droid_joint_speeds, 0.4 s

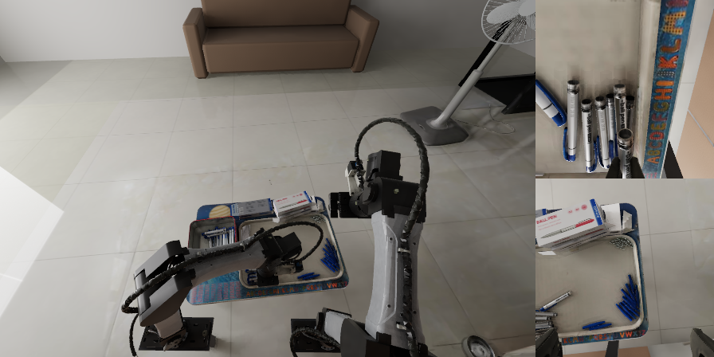R joints -13 77 98 -83 -6 -12, 275 -274 312, 48 0 -88, 1 -100 0, 93. L joints -61 103 71 -59 0 23, 156 -44 61, 0 1 -100, -99 -12 0, 8. Camera -53 -47 824, 64 0 -76, 1 -100 1

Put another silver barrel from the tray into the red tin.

[0.00, 0.00, 0.00, 0.00, 0.00, 0.00, 0.00, 0.00, 0.02, 0.00, 0.01, 0.00, 0.00, 0.95]
